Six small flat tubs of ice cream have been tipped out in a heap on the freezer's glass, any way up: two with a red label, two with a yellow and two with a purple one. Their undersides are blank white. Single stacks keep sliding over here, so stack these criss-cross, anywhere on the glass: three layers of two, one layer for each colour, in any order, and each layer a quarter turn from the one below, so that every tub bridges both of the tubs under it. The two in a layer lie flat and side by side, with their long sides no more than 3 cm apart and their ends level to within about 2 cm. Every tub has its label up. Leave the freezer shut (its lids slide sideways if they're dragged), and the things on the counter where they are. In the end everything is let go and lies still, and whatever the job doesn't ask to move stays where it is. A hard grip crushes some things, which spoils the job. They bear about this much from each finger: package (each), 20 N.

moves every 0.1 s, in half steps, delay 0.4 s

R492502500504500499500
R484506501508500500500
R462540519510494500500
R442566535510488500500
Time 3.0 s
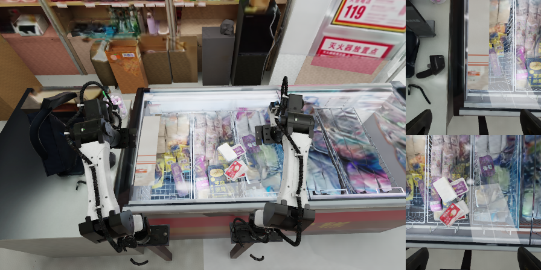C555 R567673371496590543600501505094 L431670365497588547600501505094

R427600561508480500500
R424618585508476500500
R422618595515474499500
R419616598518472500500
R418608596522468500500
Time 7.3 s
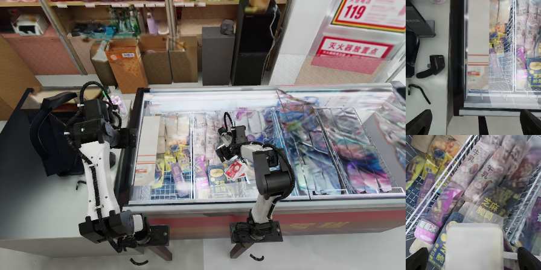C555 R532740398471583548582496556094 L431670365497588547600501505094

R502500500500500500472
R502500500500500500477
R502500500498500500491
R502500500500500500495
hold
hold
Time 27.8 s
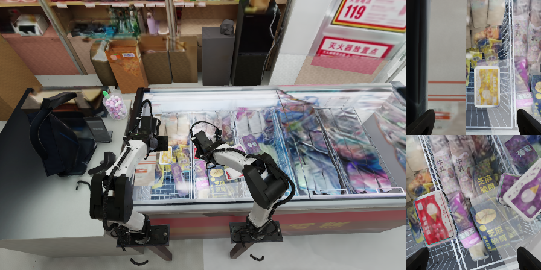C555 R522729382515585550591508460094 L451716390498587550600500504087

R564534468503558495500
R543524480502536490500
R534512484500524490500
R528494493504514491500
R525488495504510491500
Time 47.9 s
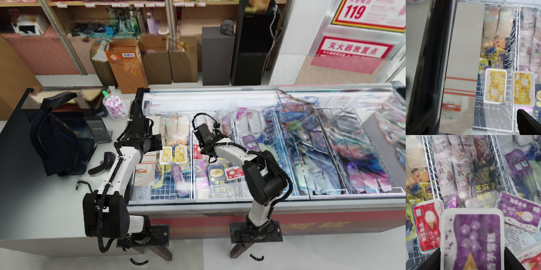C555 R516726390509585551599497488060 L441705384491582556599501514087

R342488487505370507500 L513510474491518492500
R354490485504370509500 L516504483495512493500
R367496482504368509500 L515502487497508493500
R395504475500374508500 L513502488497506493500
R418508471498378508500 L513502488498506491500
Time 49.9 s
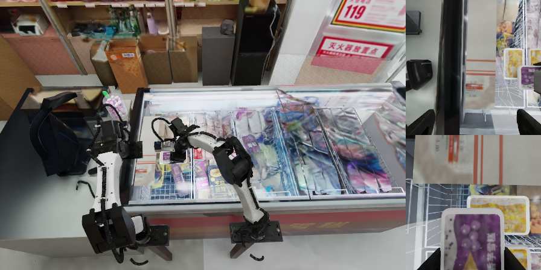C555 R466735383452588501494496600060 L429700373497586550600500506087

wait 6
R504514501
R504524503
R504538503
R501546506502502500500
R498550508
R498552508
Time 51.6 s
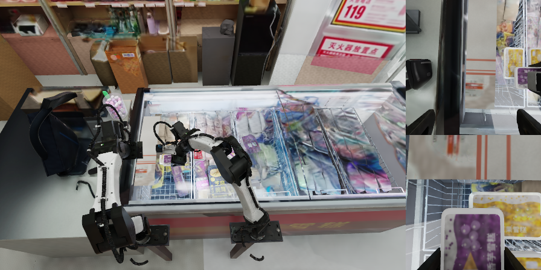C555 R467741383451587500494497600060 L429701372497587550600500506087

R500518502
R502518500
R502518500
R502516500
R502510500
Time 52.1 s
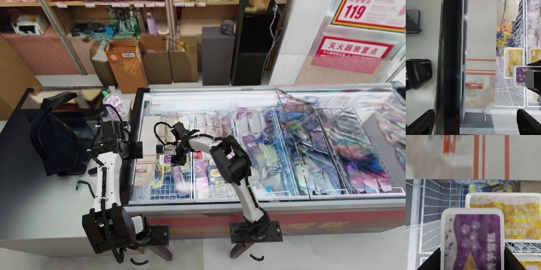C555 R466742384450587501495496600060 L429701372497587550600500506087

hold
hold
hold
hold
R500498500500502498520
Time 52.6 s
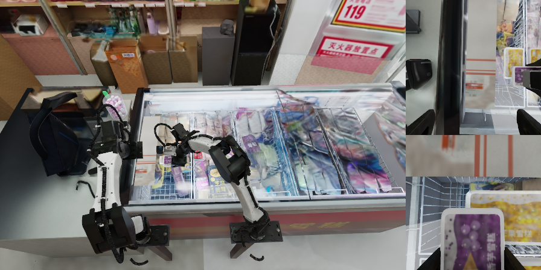C555 R466745384451587500495497600060 L429701372497587550600500506087

R500498500500502498520
R502466500504500501512
R502432498507500504500
R497398504509500506500
R490364510511500506500
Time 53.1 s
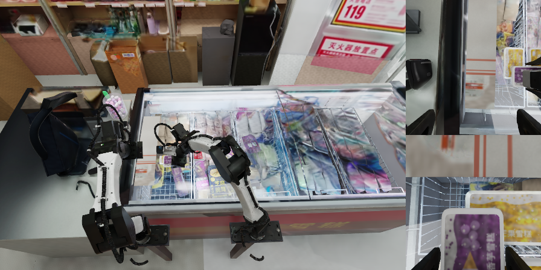C555 R466745384451587500495497600074 L429701372497587550600500506087

R525368507507506504515
R565388503504514501515
R622418504502526500508
R657446511500534500500
R669466520502534500500
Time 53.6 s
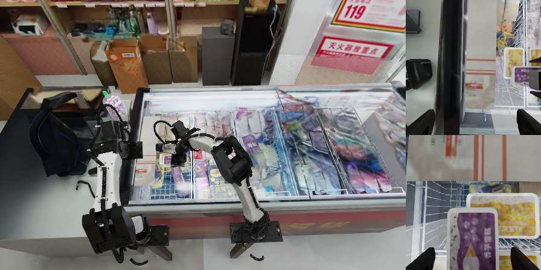C555 R466737384450586502495495600083 L429701372497587550600500506087

R664470525505532503500
R656476527509528504500
R650478526511522506500
R644484527513520507500
R642490526513520509500
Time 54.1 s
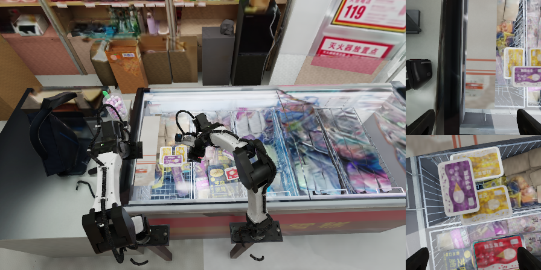C555 R493728387452587511516496599094 L429701372497587550600500506087

R629514520509522508500
R618534520507524507500
R575532515507518507500
R536528513509510508500
R502516511509502508500
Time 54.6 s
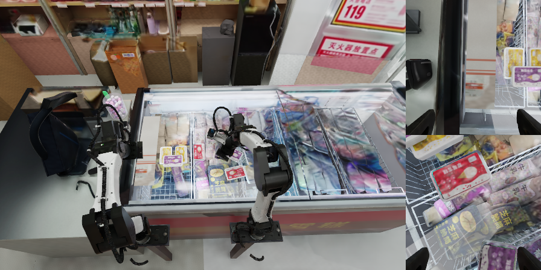C555 R528732393457588523541497591094 L429701372497587550600500506087

R489504506507496507500
R485494505505496507500
R485492505503494507500
R485492501501494506500
R486492499501496506500
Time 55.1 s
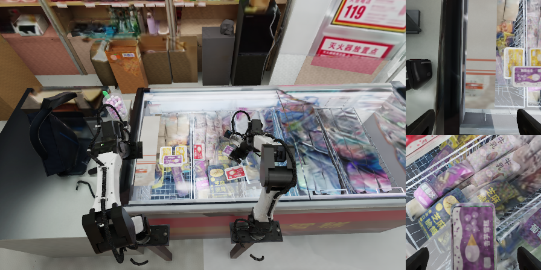C555 R543739395461587530554495584094 L429701372497587550600500506087

R488492500501496504500
R492492500
R496494501
R498494502
R498496502
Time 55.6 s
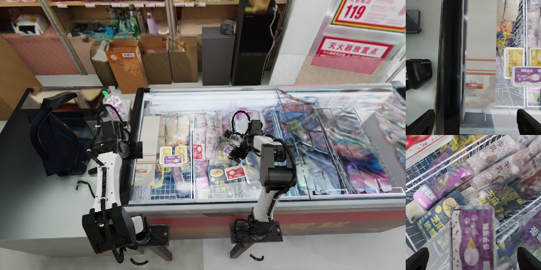C555 R543739396459586531553495584094 L429701372497587550600500506087

R500496502
R500496502
R500496502
R500496502
R500496502
R500496502
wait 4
R500510500
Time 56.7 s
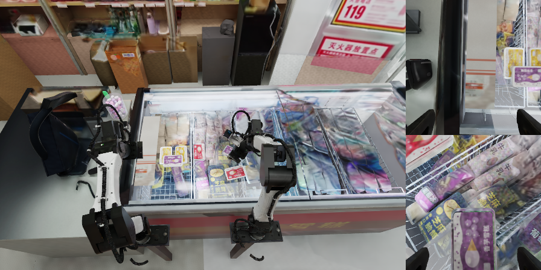C555 R542739396458585531553496585094 L429701372497587550600500506087

R500520502
R500534502501498496500
R500548502
R500554502
R502556498
R505550495
R505542493
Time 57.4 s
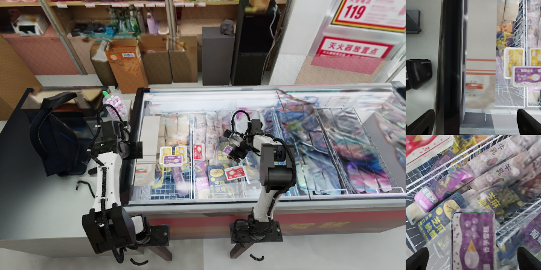C555 R542739396458585531553495585094 L429701372497587550600500506087

R505534493
R504530491
R504530489
R505530487
R505530487
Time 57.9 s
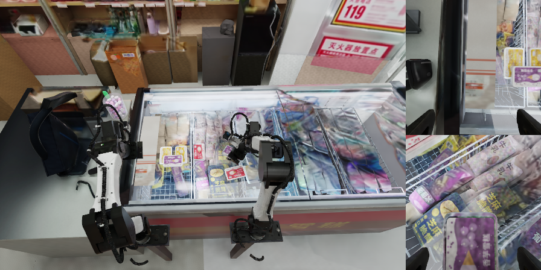C555 R541744397457585531552495585094 L429701372497587550600500506087

R505530487
R504524489
R505514495
R504504501
R504502503
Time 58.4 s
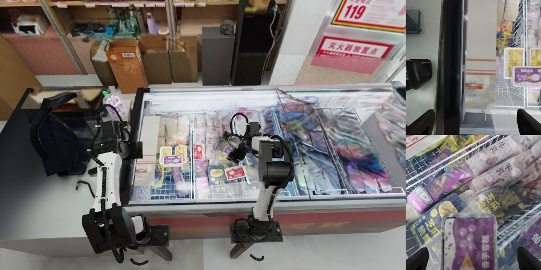C555 R541746397457585531552495585094 L429701372497587550600500506087

hold
hold
hold
hold
R498500498500500500473
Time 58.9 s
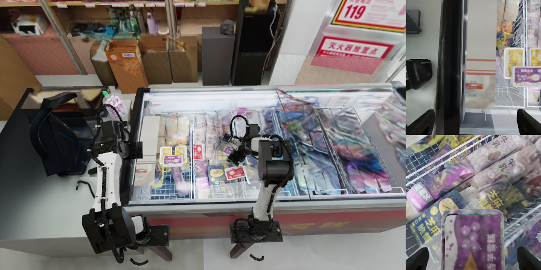C555 R542748397459586531552494585094 L429701372497587550600500506087

R498500498500500500473
R500500498500500500477
R500498500500500500491
R500496502502500500495
hold
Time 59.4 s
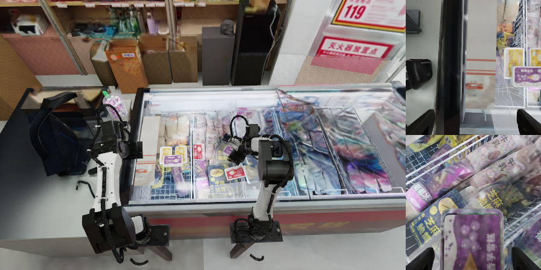C555 R542748396459586531552494585068 L429701372497587550600500506087

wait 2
R502468502506500501500
R501440504512500500500
R500406512512500500500
R500376520512500500500
R470374518508494500500
R438382516504486501500
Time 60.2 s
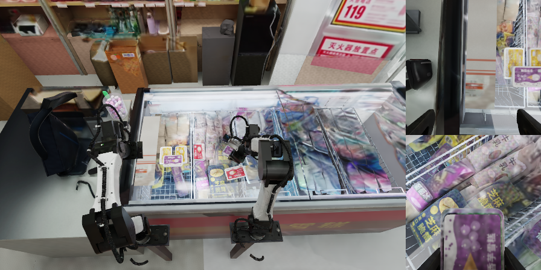C555 R542748396459586531552494585060 L429701372497587550600500506087

R387418504496476499500
R356450498488470500500
R339466500488472500500
R340480505488474500500
R343486507488478498500
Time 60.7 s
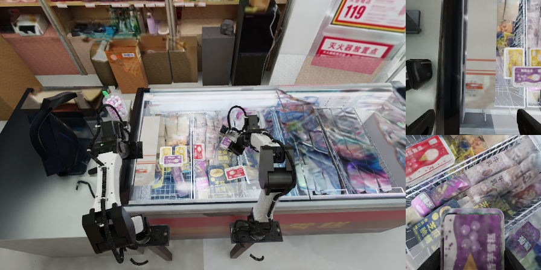C555 R536731400458584534547488588060 L429701372497587550600500506087

R344484514492480498500
R343488518494480499500
R346496514494478499500
R361510513493474496500
R374520509493472496500
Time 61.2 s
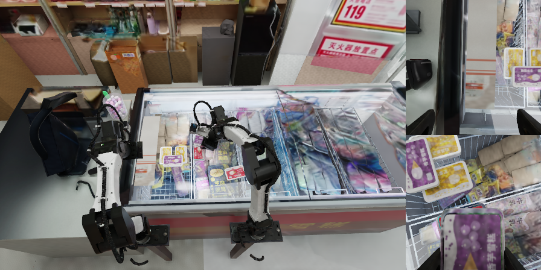C555 R501726400451585519523491597060 L429701372497587550600500506087

R420538500491476494500
R461550490489478494500
R493536484489486496500
R500512492492492498500
R498490498497496504500
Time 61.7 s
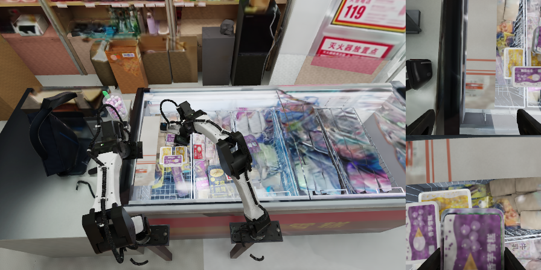C555 R466730405449585508501491600060 L429701372497587550600500506087

R496482501499498506500
R494482501499498506500
R494482501499498506500
R494482501499498506500
R496484501
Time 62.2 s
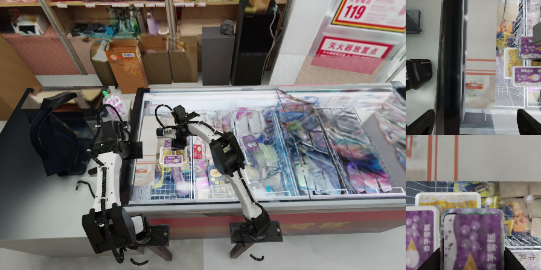C555 R466736402452588502496495600060 L429701372497587550600500506087

R498490502
R500496500
hold
hold
hold
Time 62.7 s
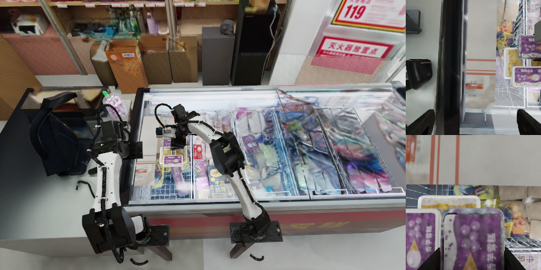C555 R465735402451587502495495600060 L429701372497587550600500506087

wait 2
R502512502
R502522502498500498500
R501538504499500496500
R501552504499502494500
R501556506
R502554509
R504546509
R505544507
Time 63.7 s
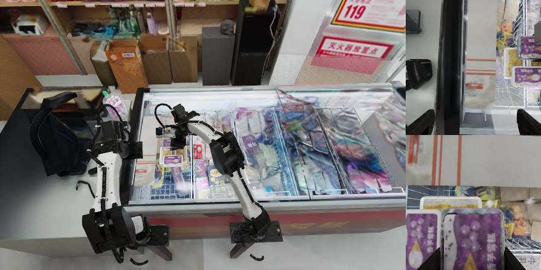C555 R465736402451587500495497600060 L429701372497587550600500506087

R505542503
R508540502
R508536500
R508536500
R508534500
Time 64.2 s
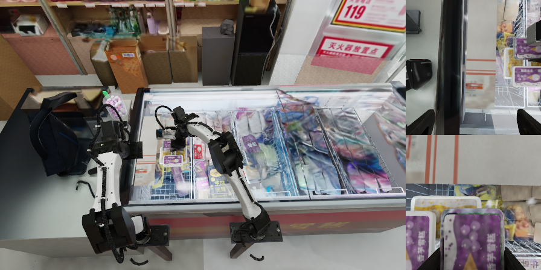C555 R464739403450587501495496600060 L429701372497587550600500506087

R510534500
R510530500
R507520504
R503508505
R501500504
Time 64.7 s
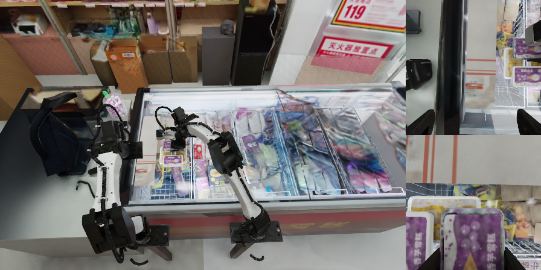C555 R464741403450587501495496600060 L429701372497587550600500506087

hold
hold
hold
hold
R502500498500500500510
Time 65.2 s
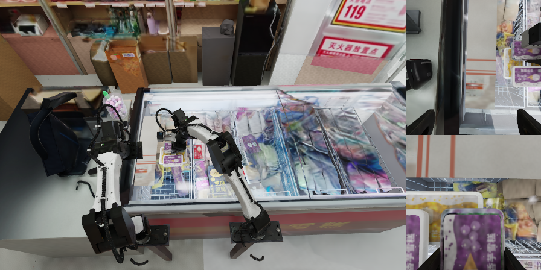C555 R465744403452588501495496600060 L429701372497587550600500506087

R500498498500500500510
R503462496502500502507
R501424496505500505500
R498390502507500505500
R491356506511500508500
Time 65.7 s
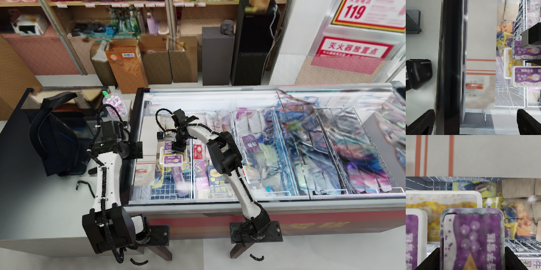C555 R465744403452588502495496600066 L429701372497587550600500506087

R518348504507500507518 L513506505
R552356494503500505518 L527514509
R605378484497498504510 L567532524500500500507
R643396490 L599546534498500498507
R667418489495498503500 L623556547
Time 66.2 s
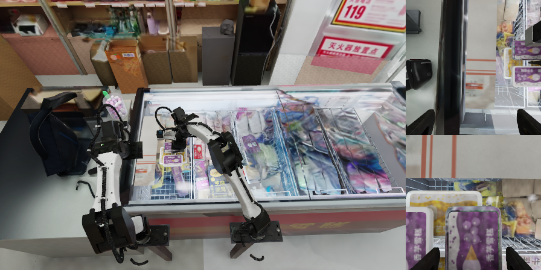C555 R465739403452588502495495600074 L429701372497587550600500506087

R666428484495494505500 L627564556502492498500
R655436478495490507500 L633558569506486499500
R648438475496488509500 L635542580511484498500
R645432480500486510500 L636540582513482496500
R646424486504486511500 L638534587515482495500
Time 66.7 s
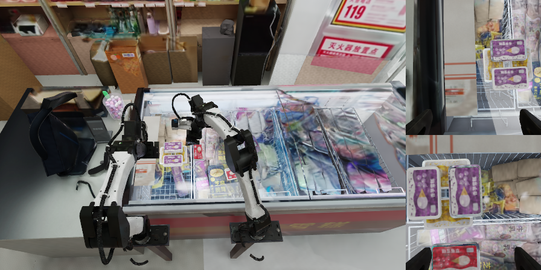C555 R489723406454589505500495600088 L447707377501587550600499499093

R638442485500486512500 L640540583515484495500
R630458483496486511500 L641548579515486497500
R591472475494486511500 L631560571513488496500
R555492468489486512500 L620568565513488496500
R517500467487488512500 L573572541508488500500
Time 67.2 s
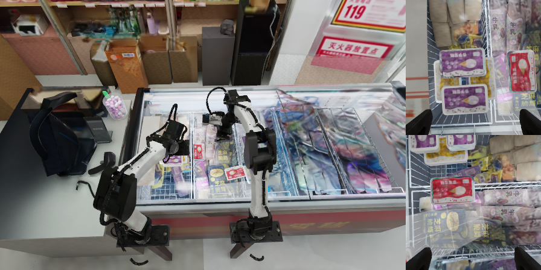C555 R523719409455589504501497600088 L476719388501587550600499499093

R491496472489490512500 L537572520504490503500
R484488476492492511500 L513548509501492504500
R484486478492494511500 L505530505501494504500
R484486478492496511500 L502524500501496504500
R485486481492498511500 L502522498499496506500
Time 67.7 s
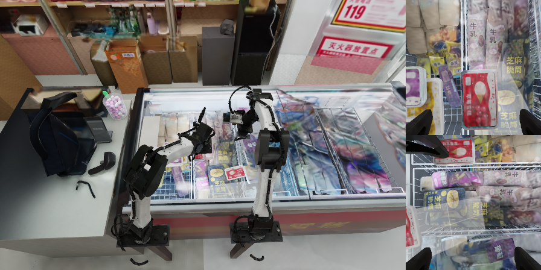C555 R542718409455589502498496600088 L499735398501585552600498502093

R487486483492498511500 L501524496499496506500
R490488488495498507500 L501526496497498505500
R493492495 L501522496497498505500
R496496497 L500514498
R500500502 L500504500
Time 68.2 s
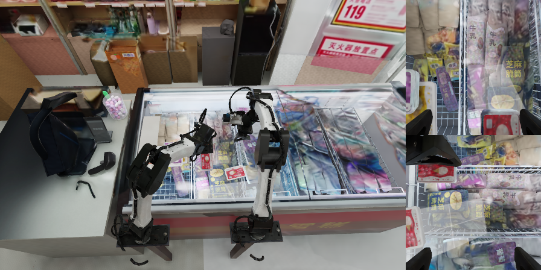C555 R541717407453588500496498600088 L499735399500584554600498504093

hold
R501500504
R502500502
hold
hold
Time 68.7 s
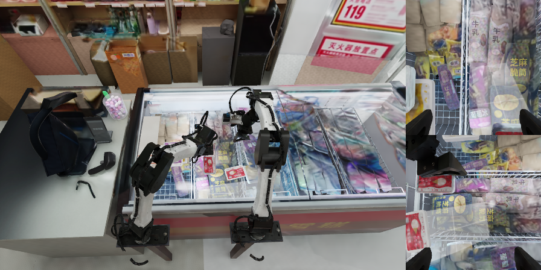C555 R540716406450587497496500600088 L499739398497585553600500505093

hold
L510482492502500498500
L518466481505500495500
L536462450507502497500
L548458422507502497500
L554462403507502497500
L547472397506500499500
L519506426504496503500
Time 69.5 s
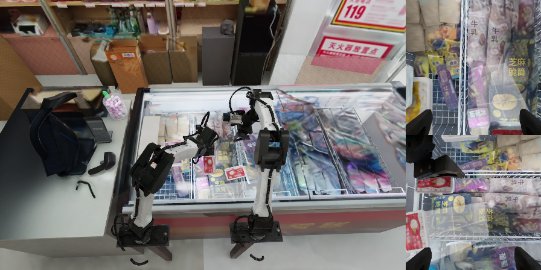C555 R540716406450587498496500600088 L501738397498585553600500505093

L496536456501492506500
L480532480501492506500
L476522495501492504500
L480518496500494502500
L482514498
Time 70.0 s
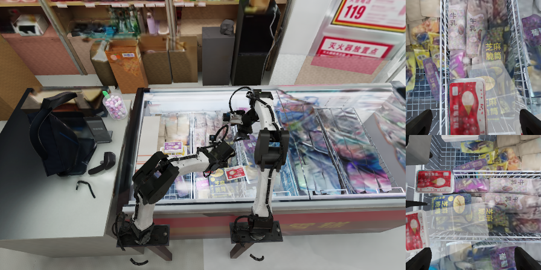C555 R540716406450587498496500600088 L516736381502582557600498498093

L484514497
L485514495
L486512497
L490508498
L494502501
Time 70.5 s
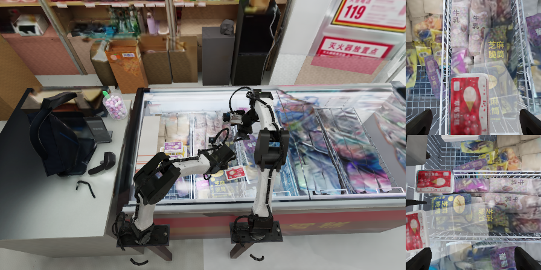C555 R540716406450587498496500600088 L515738380500582557600499501093

L495502503
L497500504
hold
hold
hold
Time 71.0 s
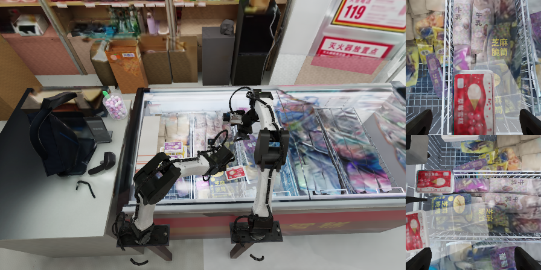C555 R540716406450587498496500600088 L514739379499582557600500502093

hold
L498510500
L498520502
L495536503502498500500
L495544505
L499540506
L503532507
L507518507
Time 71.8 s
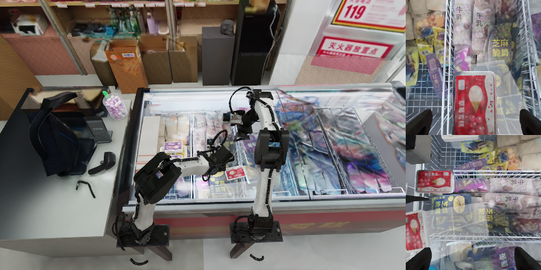C555 R540716406450587498496500600088 L513741380499582557600500502093

L507512505
L505506505
L504502503
hold
hold
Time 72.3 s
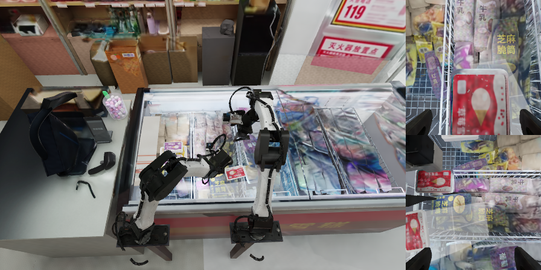C555 R540716406450587498496500600088 L512748380498582557600501503093

hold
L498502500500500500473
L498502500500500500473
L498500500500500500477
L500500500500500500491
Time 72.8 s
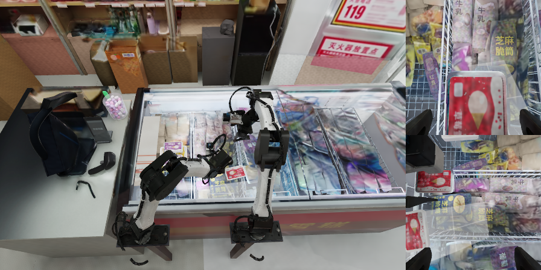C555 R540716406450587498496500600088 L513749381498582558600500503093

L500500500500500500495
hold
hold
hold
L502470500503500496500
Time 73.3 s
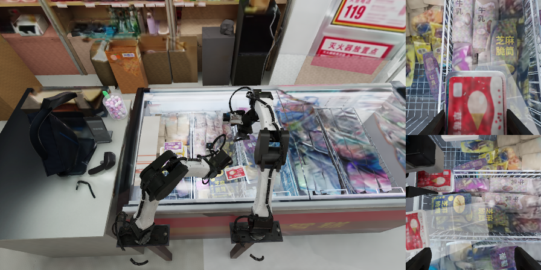C555 R540716406450587498496500600088 L513749381498582558600500503060

L502440500505500493500
L509404506506500491500
L516370509506500491500
R500492490504500501500 L484370507503500495500
R502484482508500500500 L452382505500500498500
R503500454510498500507 L397404506
R506508430513494498507 L367422510493504503500
R508516410518490500500 L354440514493508503500
R511524406525486499500 L363446520496512499500
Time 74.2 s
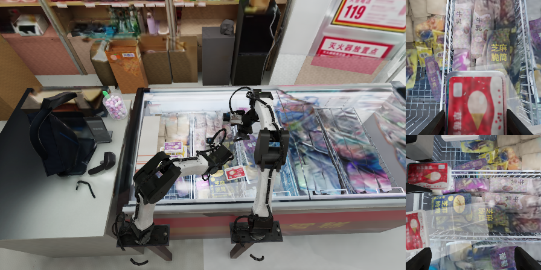C555 R540716406450587497496501600088 L512737382500580559600497504060

R516536401527484499500 L374456520496518499500
R517544404529482498500 L379464523498520498500
R516556418529478498500 L391488525497522495500
R514566429529476496500 L403508525497522495500
R512568460523480498500 L450518525499524494500
